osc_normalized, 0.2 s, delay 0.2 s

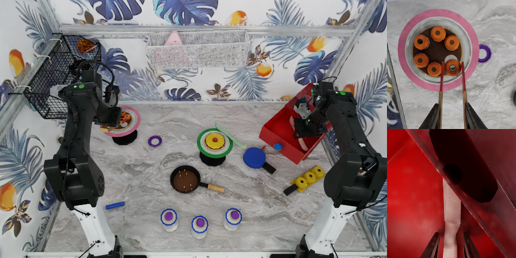R 412 -361 170, 21 2 -98, 11 -99 0, 30. L 447 348 211, 36 -8 -93, -19 -98 0, 33. Camera -116 58 874, 62 -1 -78, -1 -100 1

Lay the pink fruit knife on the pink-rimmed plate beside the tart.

[0.000, 0.000, 0.000, 0.000, 0.000, 0.000, 0.35, 0.006, -0.001, 0.000, 0.000, 0.000, 0.000, 0.34]
